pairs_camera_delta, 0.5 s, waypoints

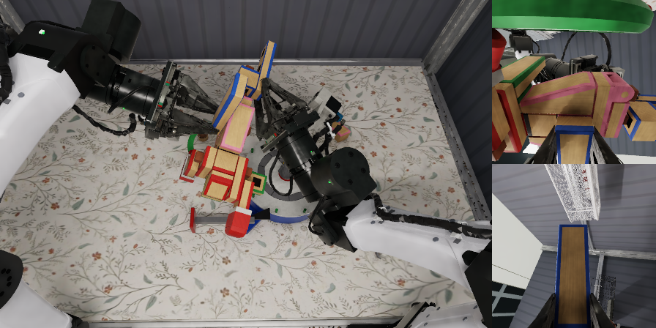R 28 -119 521, -49 -87 7, -31 25 92, 31. L -49 -66 487, 93 30 22, 21 -92 34, 31. Camera 709, 2 -49 -87

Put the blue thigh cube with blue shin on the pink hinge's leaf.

R: position x=-1 y=+1 z=+3 rotation rx=-0.7 ry=+0.4 rz=-0.4 grip=-31 | L: position x=+0 y=+0 z=+0 grip=-31
